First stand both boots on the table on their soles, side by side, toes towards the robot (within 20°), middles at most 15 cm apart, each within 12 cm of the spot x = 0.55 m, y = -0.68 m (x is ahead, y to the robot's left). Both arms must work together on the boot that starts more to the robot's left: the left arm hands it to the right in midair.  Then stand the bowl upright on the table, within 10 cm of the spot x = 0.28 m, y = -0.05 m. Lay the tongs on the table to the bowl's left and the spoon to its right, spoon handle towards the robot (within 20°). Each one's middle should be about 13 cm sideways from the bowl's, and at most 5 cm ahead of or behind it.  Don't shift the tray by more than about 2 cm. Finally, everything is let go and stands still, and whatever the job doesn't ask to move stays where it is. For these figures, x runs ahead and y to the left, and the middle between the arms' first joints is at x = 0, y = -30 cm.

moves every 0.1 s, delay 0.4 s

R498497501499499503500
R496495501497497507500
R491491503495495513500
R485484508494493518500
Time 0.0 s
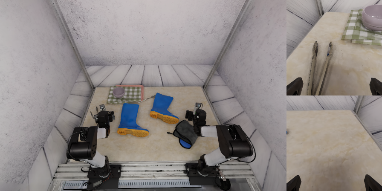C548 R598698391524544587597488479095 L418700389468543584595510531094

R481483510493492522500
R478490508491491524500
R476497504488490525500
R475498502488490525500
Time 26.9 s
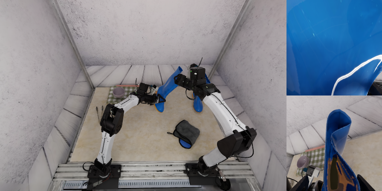C548 R557629408477547585590544500063 L534680400589544509544421457077

R500499502501500499477 L502501497
R500499502 L501500498
hold
hold
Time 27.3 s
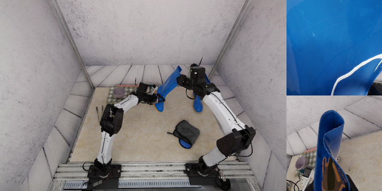C548 R557630410477548585590544499038 L533680401589544511544421457077

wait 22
L500500499500500500519
L500500499500500500519
L500500500499500500516
R497494496500499505490 L496502503497497501500
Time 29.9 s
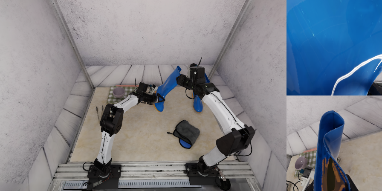C548 R557630410478548585590543499038 L533680401589544511544421458077

R497494496501499505490 L495501504497497500500
R497494496501499505490 L495501504496497500500
R497494496501499505490 L495501504497497500500
R505494497501499505490 L486497503498495503500
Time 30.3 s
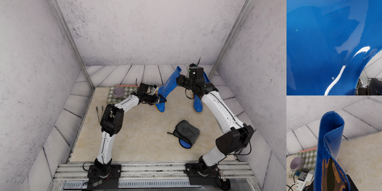C548 R558632411480549585592539499038 L535679400589544509543422454094

R513495499501500504490 L476493503500494506500
R521495503501499499490 L462492507503492510500
R526493507502498493490 L452493513505489513500
R527492509502497488490 L447500516505488516500
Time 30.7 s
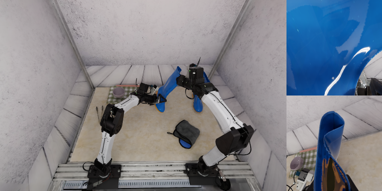C548 R558632411480549585592540498038 L534679400589544509543422456094

R517490508502496490490 L458511512502490515500
R513489512502495489490 L460519513500491516500
R513489515502495488490 L459520516501490517500
R517490519502495485490 L452515520502489518500
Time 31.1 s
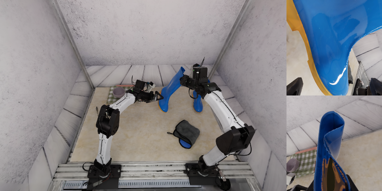C548 R566633412484551585593537495038 L526672402587546517548426454095

R515491516502496488490 L459510518503490515500
R516494516502496487490 L459508520504491515500
R516495518501497485490 L459509520504491516500
R519494522502497483490 L454509524504490517500
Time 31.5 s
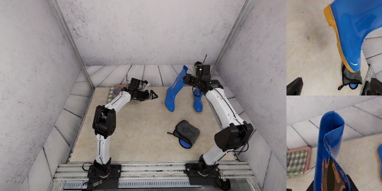C548 R573633417489553584597524497038 L513674407579556525561434457095

R516494518502498486490 L460512520503491515500
R519496517502498485490 L459518520502490515484
R520498517501498484490 L459523521501490516484
R521499521502497482490 L455522525501489518492
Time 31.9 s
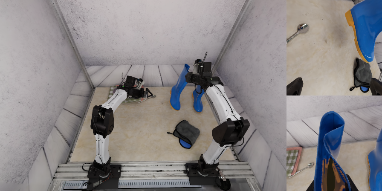C548 R577633423494554584599512500038 L502672413570562535571443458095

R518498517502498485490 L461521522501491515500
R518502512502498488490 L460527524500490516486
R517501510503499491490 L458536524498490517486
R517502510504498492490 L454538529498489518492
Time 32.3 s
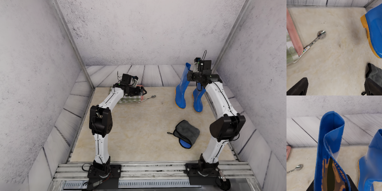C548 R582635428499555584600500501038 L492672419561566544579453461079

R513502510504498493490 L461535524498490516500
R508501508503498495490 L460535524498490516487
R502497506503498496490 L459535524499489516487
R500495506503498497490 L454536529500488517492
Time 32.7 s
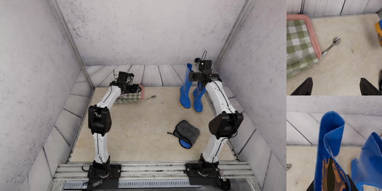C548 R588638431504556583600492501038 L482672426551568553586463465066

R499495506503498497490 L460535524499490515500
R500496505503498497490 L459535526499490516487
R500496505503498497490 L461534527500490516488
R500497504502499498490 L460533528501490516493
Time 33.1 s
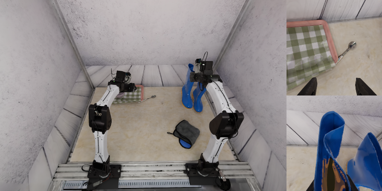C548 R590639431505556583599490501038 L473675433539571559592474471053

R500500502 L461534525500490515500
R499502501 L465535521499490513500
R500502500 L471534517499491512500
L475533514499492511500
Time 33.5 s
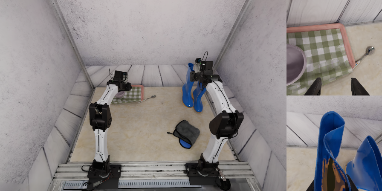C548 R590638432505553585599487502038 L464678440527572564596484477041

L478532512499493510500
L479533510498494509500
L480537508496494508500
L479540506495494508500
